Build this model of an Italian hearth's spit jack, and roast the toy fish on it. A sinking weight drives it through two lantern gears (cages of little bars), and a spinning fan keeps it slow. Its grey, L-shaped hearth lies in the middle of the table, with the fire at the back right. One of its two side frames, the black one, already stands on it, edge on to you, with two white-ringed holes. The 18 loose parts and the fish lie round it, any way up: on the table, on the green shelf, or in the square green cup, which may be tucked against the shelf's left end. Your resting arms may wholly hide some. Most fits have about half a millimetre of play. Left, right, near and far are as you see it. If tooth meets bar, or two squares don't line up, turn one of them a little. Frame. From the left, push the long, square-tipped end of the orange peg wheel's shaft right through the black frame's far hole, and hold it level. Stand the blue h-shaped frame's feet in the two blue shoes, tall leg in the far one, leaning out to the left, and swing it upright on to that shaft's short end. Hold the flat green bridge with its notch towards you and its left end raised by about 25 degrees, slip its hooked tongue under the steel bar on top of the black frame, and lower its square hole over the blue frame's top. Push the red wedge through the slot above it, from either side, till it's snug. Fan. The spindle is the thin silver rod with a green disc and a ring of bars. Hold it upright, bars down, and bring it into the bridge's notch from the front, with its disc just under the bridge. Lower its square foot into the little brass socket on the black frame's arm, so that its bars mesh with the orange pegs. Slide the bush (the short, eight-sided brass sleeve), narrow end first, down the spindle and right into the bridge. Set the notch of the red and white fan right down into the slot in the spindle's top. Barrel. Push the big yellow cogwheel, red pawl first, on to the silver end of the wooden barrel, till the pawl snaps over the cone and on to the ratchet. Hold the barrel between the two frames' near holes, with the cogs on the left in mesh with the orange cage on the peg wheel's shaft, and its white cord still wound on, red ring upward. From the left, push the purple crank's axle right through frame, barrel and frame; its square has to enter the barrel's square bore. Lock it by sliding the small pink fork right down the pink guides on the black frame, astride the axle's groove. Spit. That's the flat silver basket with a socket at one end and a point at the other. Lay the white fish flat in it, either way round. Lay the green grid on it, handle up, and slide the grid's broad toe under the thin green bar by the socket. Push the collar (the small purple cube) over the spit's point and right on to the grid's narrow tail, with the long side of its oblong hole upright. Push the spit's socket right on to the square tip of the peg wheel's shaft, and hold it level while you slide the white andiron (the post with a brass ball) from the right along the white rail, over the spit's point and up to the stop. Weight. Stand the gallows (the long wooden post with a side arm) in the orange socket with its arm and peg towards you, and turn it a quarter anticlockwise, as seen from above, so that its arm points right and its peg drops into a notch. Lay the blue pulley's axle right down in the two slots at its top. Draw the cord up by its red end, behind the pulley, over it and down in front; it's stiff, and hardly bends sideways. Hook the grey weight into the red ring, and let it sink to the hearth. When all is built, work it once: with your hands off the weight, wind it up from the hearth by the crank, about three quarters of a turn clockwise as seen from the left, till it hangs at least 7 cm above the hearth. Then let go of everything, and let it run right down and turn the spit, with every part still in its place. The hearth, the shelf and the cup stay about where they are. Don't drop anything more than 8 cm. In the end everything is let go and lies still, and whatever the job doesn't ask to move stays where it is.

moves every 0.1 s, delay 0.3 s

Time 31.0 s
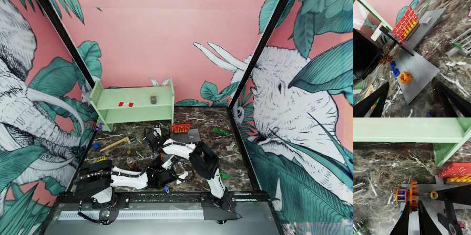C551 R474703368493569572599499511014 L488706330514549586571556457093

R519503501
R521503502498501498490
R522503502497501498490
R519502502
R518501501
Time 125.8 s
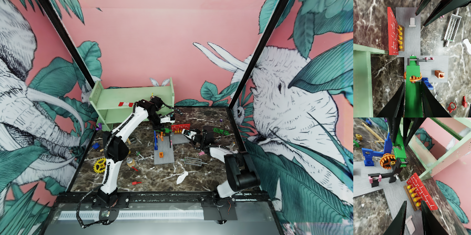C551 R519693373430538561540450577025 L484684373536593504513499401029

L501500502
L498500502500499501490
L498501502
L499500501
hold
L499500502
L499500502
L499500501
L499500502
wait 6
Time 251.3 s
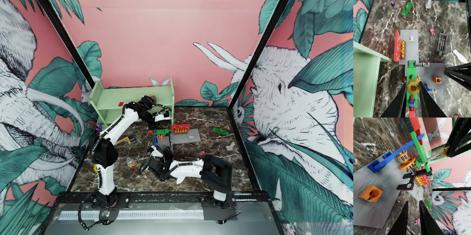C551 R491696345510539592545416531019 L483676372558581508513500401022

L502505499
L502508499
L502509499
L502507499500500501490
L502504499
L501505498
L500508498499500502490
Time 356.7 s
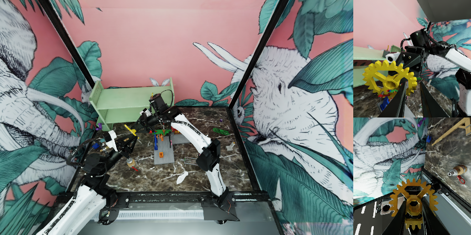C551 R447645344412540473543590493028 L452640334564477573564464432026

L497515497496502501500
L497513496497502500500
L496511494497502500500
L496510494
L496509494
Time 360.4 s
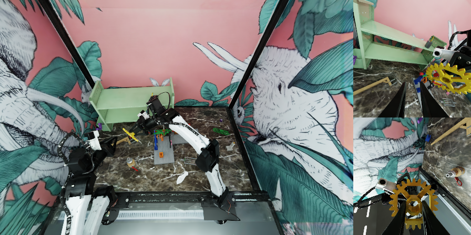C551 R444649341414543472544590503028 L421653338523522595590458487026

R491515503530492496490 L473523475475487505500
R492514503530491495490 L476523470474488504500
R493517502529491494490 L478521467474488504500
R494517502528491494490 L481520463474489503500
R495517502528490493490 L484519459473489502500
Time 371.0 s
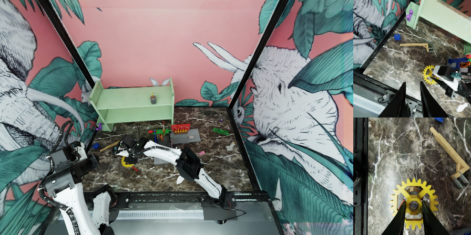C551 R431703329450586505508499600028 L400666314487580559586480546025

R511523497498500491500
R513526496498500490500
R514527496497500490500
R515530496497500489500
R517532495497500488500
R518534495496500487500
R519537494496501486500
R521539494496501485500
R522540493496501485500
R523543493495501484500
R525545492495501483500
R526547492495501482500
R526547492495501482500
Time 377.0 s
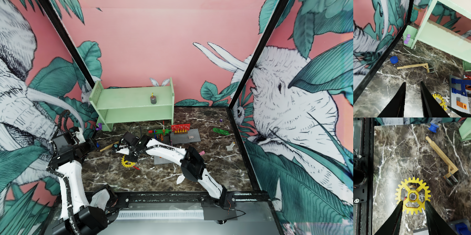C551 R433694330447584507509497600040 L384671342487568572589475539028

R538482527500512500500 L480497531520506512500
R529487519500509500500 L486493523516505511500
R519490508499506500500 L485496524518506512500
R509490499 L483500525521507514500
R505491494 L481511525521507515505
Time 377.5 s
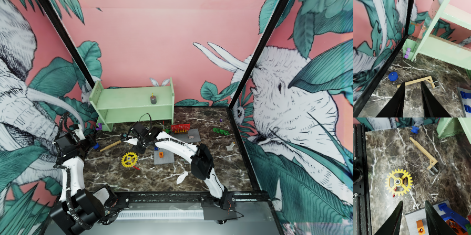C551 R445685341447584515521496598040 L377675354487554583592475531029

R505491494 L483513523521507516505
R505491494 L486505521521507518500
R505492494 L488500519522507519500
R504494495 L491500516521506519500
R502498496 L493503513519506518500
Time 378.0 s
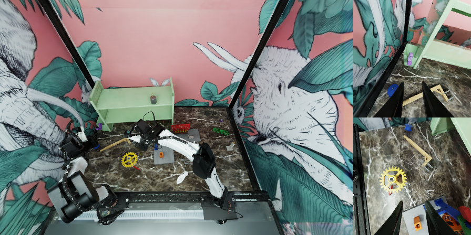C551 R448684343448584517525496597040 L370687362488538592595479521034

R501502498 L497504512518505517505
R501504499 L499502510517505516505
R501503500 L501496508514504514500
R500503501 L502491509512503513500
L502489509511502511500
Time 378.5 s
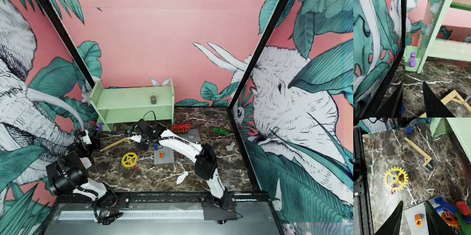C551 R449682342447583517525496597040 L368697367490525596598486514037

L501494509509502509500
L501497509507501507500
L500495509506501507500
L500493509506501507500
L499495508505500506500
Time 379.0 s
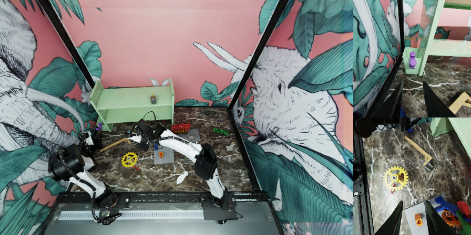C551 R449682342448584517525496597040 L368700370491517598599492511038

L499498507504500506500
L499498505504499505500
L498495504504499505500
L498494502503499504500
L498493502503499504500
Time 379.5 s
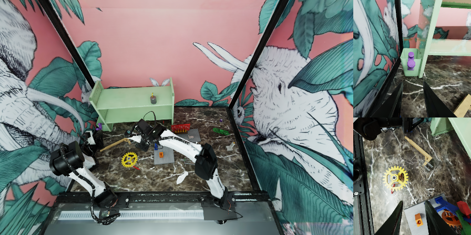C551 R449682342448584517525496597040 L368701373492514599599495509038

L498494502503499504500
L498494501503499504500
L499495501502499503500
L500498501
L500499500
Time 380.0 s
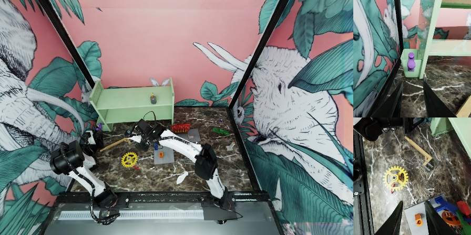C551 R449682342448584517525496597040 L368701373492512599600496509038

hold
hold
hold
L498502509
L496503518500499500500
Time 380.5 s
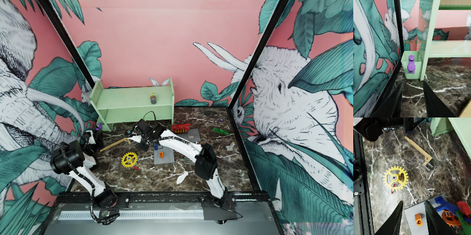C551 R449682342448584517525496597040 L368700374491510599600499509038

L496503517
L497506517
L497507514
L497507515498499499500
L498508511498499498500
L498508509497499498500
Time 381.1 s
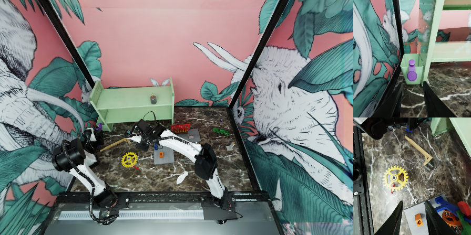C551 R449683342448584516525497597040 L367699380491507599600501509038

L499509508497499498500
L499507509497499498500
L499508509497499498500
L499508509497500498500
L499509508497500498500
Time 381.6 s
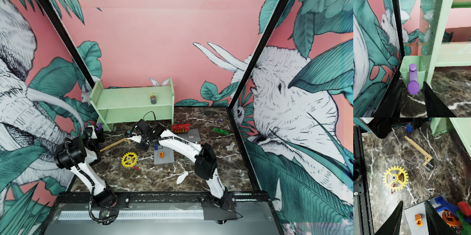C551 R449683342448584516525496597040 L366699384490507599599501510038

L500509505497500497500
L501508502497500498500
L501507501497500498500
L500507501497500498500
L501507501498500498500
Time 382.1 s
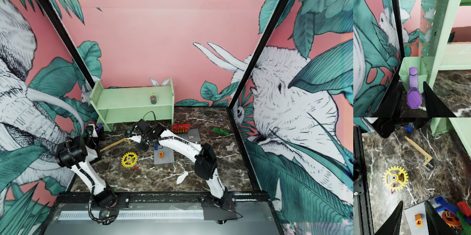C551 R449682342448584517525496597040 L366700387490507599599501510038

L501505501
L501504500
L500501500
hold
hold
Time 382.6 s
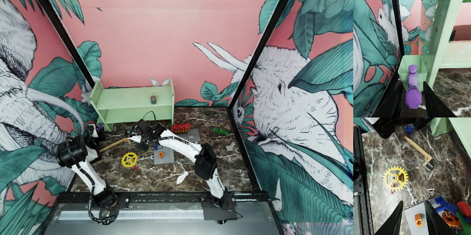C551 R449682342448584517525496597040 L366701387490509599599500510038

L499500500500500499462
L499499500500500499462
L499499500500500500484
L499500500500500500484
L499500500500500500484
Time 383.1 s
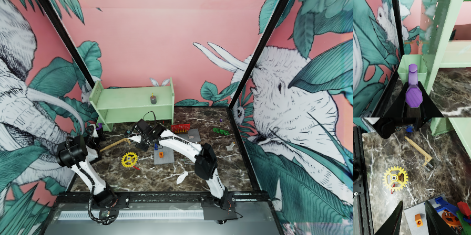C551 R449682342448584517525496597040 L366702387490510599599500510017

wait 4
L500486498502500501490
L499472495504499503490
L500461490504500502490
L502452484504500502490
L502452480
L503459478500500500490
L505466479
L506470479497501498490
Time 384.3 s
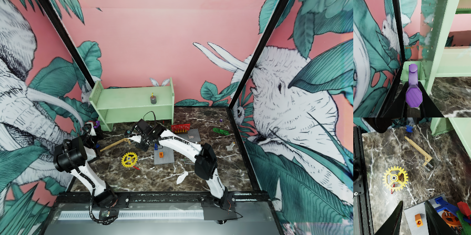C551 R449682342448584517525496597040 L366691385489506599599502511017

L505472480497502498490
L505474480496502498490
L505485485496502498490
L505493491497502498490
L504499495
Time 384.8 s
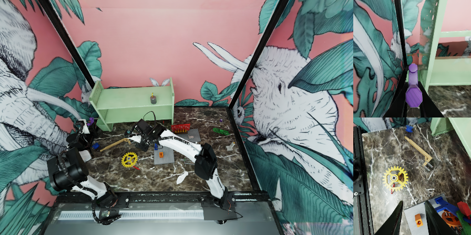C551 R449682342448584517525496597040 L366674378488506599599502512017

L502499497
L502495497
L501493497
L501492497
L501493498
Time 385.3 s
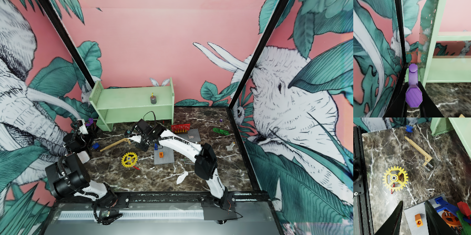C551 R449682342448584517525496597040 L367674376489510599599499511017

L502494499
L501498500
hold
hold
hold
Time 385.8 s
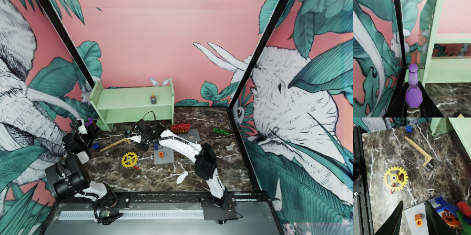C551 R449682342448584517525496597040 L367673376490509599599500510017

L498484485501499495490
L497468471501498490490
L498461464500496483490
L502467466499497476490
L505488474495498470490
L503500479492498466490
L504504481492497466490
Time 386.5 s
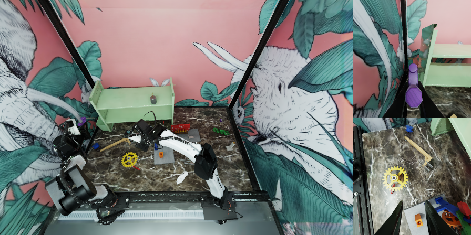C551 R449682342448584517525496597040 L366657365486503599599493514017

L505503481493496467490
L505505482493496467490
L505507483493495468490
L505510484493495468490
L506512485493495468490
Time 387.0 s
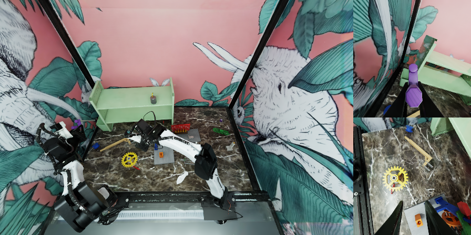C551 R449682342448584517525496597040 L367655357484511598591464519017

L505514485493495469490
L505514486493494469490
L506515486493494470490
L507515487493494470490
L507516487493494471490
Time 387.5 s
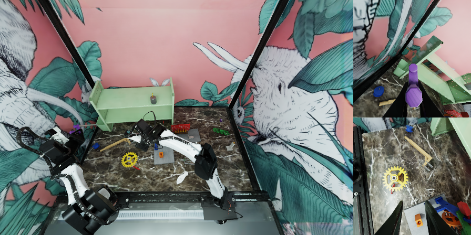C551 R449682342448584517525496597040 L369657351483523596572437528017

L507517488492493471490
L508519488492493471490
L508519488492493471490
L508520487492492471490
L508521488492492471490
